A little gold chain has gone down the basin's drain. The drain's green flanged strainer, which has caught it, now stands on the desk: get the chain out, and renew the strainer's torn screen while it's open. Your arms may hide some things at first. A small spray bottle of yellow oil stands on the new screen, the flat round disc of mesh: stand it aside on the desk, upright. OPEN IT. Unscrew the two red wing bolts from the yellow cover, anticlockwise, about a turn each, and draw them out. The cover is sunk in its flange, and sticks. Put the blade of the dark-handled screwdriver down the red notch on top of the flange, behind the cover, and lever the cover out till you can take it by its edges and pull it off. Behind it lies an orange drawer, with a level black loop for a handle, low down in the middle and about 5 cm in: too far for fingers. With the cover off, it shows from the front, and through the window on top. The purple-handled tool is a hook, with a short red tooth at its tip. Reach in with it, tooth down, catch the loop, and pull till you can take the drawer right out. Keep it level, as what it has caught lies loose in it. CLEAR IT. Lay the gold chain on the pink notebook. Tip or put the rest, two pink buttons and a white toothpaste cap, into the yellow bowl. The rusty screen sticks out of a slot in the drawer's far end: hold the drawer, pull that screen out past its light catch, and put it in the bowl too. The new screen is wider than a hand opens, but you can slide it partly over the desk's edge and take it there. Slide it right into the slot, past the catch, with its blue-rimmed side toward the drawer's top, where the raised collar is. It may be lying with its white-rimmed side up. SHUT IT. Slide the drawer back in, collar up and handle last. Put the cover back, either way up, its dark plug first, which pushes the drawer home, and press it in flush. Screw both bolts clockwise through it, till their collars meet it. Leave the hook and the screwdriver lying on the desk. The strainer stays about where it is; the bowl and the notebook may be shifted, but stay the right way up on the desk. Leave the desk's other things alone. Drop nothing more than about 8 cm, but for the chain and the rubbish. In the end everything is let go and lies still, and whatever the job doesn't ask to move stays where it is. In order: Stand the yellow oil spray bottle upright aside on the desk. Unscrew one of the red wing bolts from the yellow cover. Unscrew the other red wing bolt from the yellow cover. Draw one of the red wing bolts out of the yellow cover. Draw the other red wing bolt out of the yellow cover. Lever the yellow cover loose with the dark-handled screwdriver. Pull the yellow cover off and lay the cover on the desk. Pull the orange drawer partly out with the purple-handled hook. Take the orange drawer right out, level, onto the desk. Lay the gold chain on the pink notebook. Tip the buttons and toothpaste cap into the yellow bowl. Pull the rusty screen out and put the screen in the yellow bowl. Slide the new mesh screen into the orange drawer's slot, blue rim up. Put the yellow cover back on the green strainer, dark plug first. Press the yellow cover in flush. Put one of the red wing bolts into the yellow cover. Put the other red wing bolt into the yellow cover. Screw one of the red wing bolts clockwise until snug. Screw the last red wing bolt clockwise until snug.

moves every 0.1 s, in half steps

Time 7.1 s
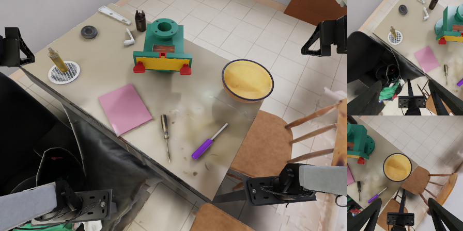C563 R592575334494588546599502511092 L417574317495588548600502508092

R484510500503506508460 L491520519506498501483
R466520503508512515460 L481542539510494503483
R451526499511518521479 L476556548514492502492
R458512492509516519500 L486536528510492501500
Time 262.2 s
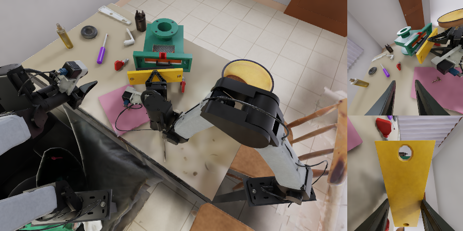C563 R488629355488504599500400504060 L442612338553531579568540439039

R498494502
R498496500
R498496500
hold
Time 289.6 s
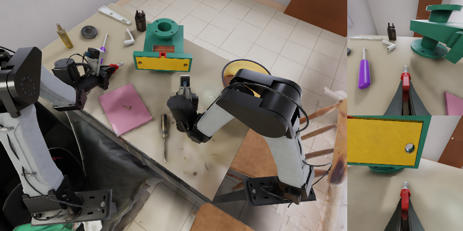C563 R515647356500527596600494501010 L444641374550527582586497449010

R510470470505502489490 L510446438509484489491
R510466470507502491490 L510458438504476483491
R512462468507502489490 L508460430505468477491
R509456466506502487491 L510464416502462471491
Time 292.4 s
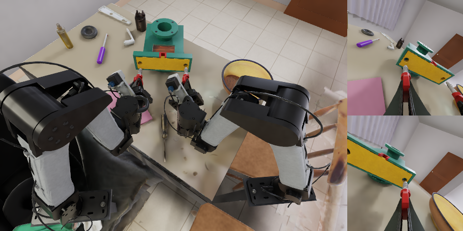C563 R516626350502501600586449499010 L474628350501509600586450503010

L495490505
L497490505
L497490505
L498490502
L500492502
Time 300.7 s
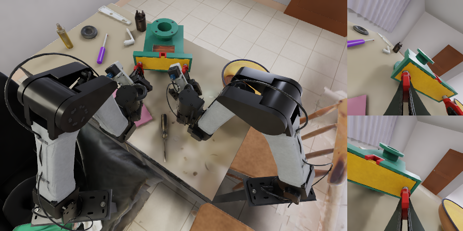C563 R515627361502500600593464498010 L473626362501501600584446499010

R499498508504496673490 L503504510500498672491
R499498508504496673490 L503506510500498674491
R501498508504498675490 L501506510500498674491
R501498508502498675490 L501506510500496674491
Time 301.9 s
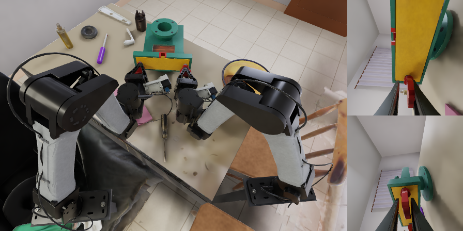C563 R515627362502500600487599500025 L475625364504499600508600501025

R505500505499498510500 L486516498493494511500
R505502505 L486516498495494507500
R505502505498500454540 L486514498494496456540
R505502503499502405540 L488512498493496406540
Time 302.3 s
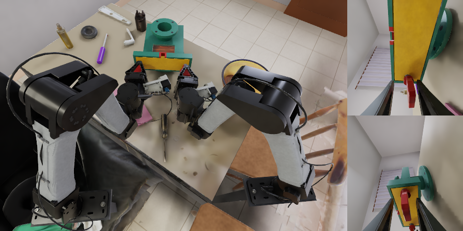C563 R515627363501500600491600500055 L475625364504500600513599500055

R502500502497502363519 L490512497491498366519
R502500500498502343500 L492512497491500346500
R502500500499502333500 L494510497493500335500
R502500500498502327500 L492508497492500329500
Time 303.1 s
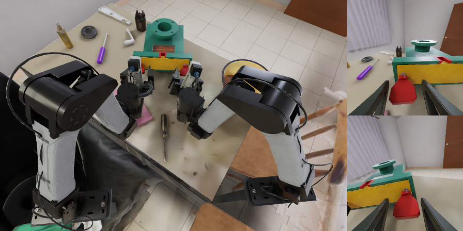C563 R515627363501500600599513499064 L475626364504501600600491496065

R502502500497502323500 L494508497492500327500
R502502500498502325500 L492508497492500327500
R502502500498502325500 L492508497492498327500
R502502500498502325500 L492508497492498327500
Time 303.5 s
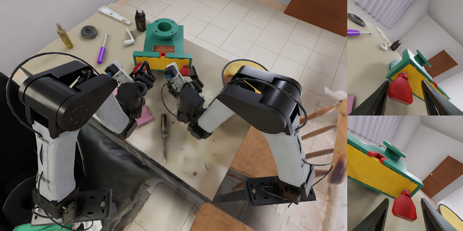C563 R515627363501500600576435499064 L475626364504501600560420498065

R502502500498502371460 L494508497495498376460
R502502500499502419460 L494506497495498422460
R502502500498500458460 L494508497496498460460
R502502500499500478474 L495506497497498480474
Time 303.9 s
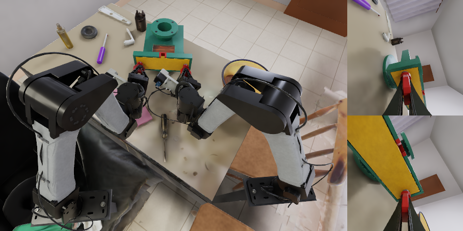C563 R515627363501500600544410499010 L474627364503501600524403501010

R502502500498500488489 L495506497498498488489
R502502500499500490491 L497500496499498492491
R502502500499500494490 L497502496499498496491
R502502500499500496490 L497502496500498498491
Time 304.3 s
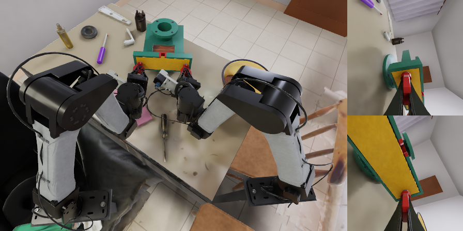C563 R515627363501500600540409499010 L474627364503502600520402501010

R502502502500500544490 L499502496501500548491
R502502502501500595490 L500502498501498597491
R502502502501500635490 L500502498503498637491
R502502502502498657490 L500500498502498657491
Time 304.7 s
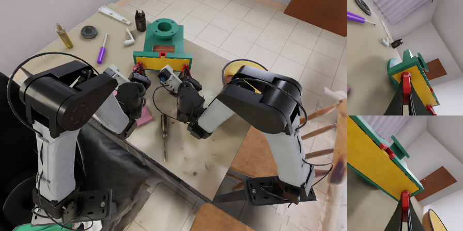C563 R515627363501500600572431499010 L474627364503502600557417500010

R502502502501498667491 L500500498503498667491
R502502502502498673490 L498498498504498671491
R500502502502498675490 L498498498504498673491
R500502502501498678490 L498498498504498675491
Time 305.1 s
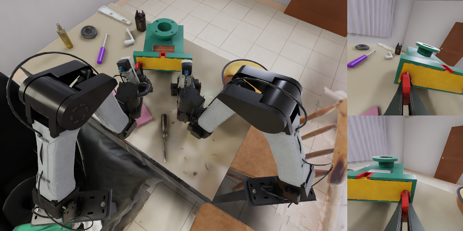C563 R515627363502500600600503498010 L473628364502502600598483498010

R500502502501498678490 L498496498505498677491
R498502500503496677490 L500496500505498677491
R498500500503496677490 L500496500504498675491
R496502501502496675490 L500496500504498675491
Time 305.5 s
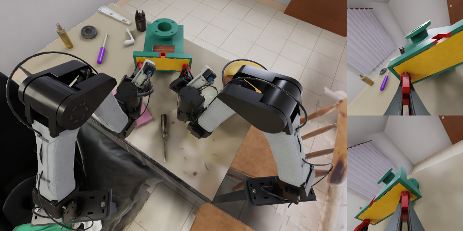C563 R516627364502500600565576499010 L473627365502502600579561497010

R496500501502496675490 L502496498504498675491
R496500501503496677490 L502496498504498675491
R496498501502496643490 L502498498503498667491
R496498501501496611490 L502498498502498657491
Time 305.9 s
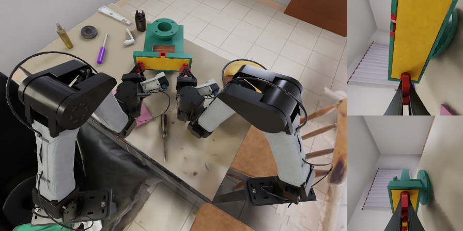C563 R516627364503500600497600500010 L473627365502501600509600498010

R496498501502496570490 L502498498502500613491
R494496499501496550490 L503500495501500568491
R494496499501496536490 L503500495499500536491
R494496499502496528490 L503502495499500522491
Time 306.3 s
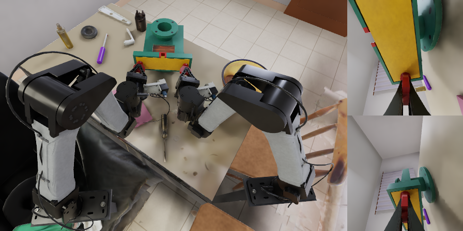C563 R516627364503500600481598500010 L473626365502501600478598499010

R494496499501496524491 L503500495499500518491
R492496499501496522491 L503500495499500518491
R492496499501496522491 L501500496500500516491
R494496499501496522491 L501500496500500516491
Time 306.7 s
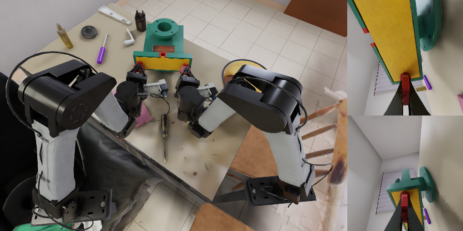C563 R516627364503501600480598500010 L473626365502501600477597499010

R494496499501496522491 L501500496500500514491
R494496499501496520491 L501500496500500512491
R492496499501496520491 L501502496500500512491
R492496499501496520491 L501500496499500510491
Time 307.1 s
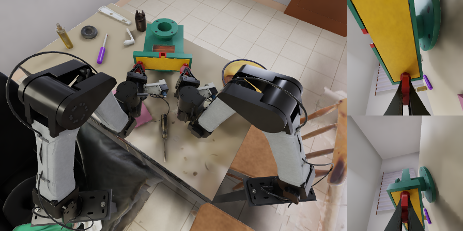C563 R516627364503501600480598500010 L473626365502501600475597499010

R494496499501496520491 L501500496499500510491
R492496499501496510491 L501500496499500504491
R492496499500496500491 L501502496500500500491
R492496499500496500540 L501500496500500500540
R492496499500496500540 L501500496498500500540
R494496499500498502533 L502498498499500492532
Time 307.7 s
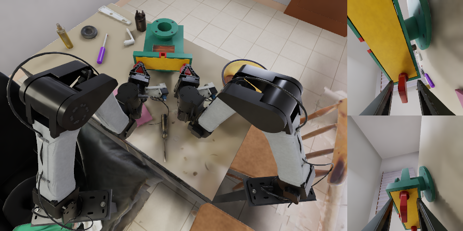C563 R516628364502501600480598499050 L474628364502503600465593498050

R496494499502498502507 L497490505503500479508
R496494499 L497486506504500473500
R496494499 L497488506504500473500
R498496498 L497490505502500473500
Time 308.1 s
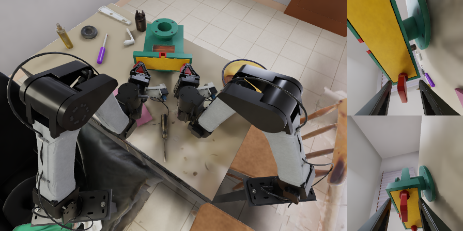C563 R515627364501501600480598500055 L474628364502503600465594498055

R498496498 L499490504503500475500
R500490470497500494500 L501494476498500472500
R502484441494500487500 L501498447494498469500
R505478433494502485500 L495502438490496471500
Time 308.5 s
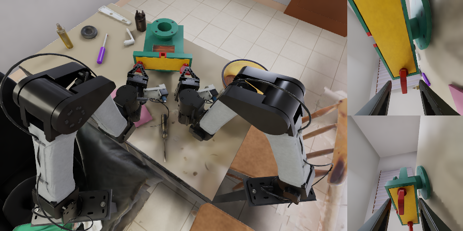C563 R515628360500504600485599496055 L473627360502504600475597496055

R504464431498502486500 L497500438492496471500
R510466440498506484500 L492500445492496471500
R515476445496506482500 L491502451492496473500
R514478458496506488500 L495502462493496479500
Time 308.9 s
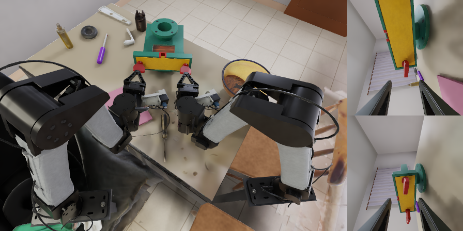C563 R514626351499506600494600494055 L473625351502507600486599494055

R513480466499506492500 L496502470493496479500
R510482470499506492500 L496500474495496480500
R508486471499506492500 L497498478497498480500
R508484473499506494500 L497500480496498482500
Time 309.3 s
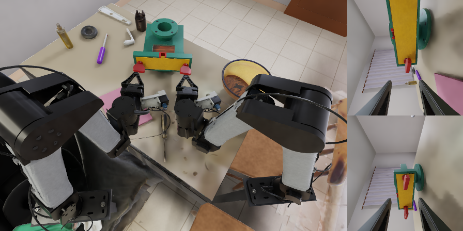C563 R514625348499508600499600492055 L473624348502507600494600493055

R511484474499504494500 L497500480496498484500
R511484474499504494500 L497498480496498484500
R509484477499504494500 L497502480496498484500
R509484481 L498506486496498488500
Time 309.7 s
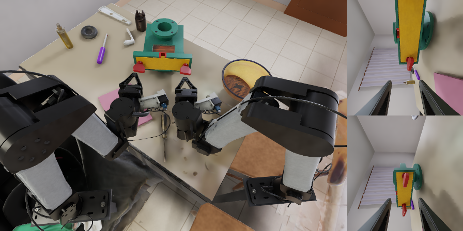C563 R514625345499510600503599490055 L473621345502507600500600493055

R510484484 L499510490495498493500
R511486488 L497512492495498497500
R511486488 L497510494
R511486488 L499512494
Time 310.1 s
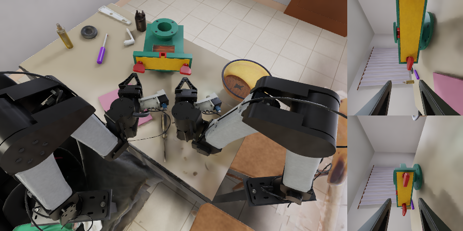C563 R514625345500510600504599490055 L473622345502508600502600492055

R511486488 L499510494
R509488491 L499510494
R505494495 L497508496
R504500497 L500506498
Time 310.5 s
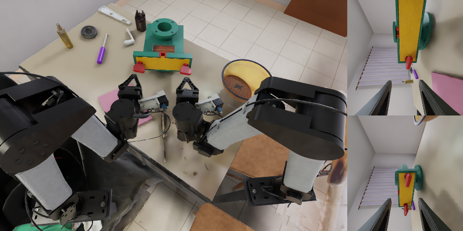C563 R515623344501509600503600491055 L473622344501508600503600492055

L500504500
hold
hold
hold
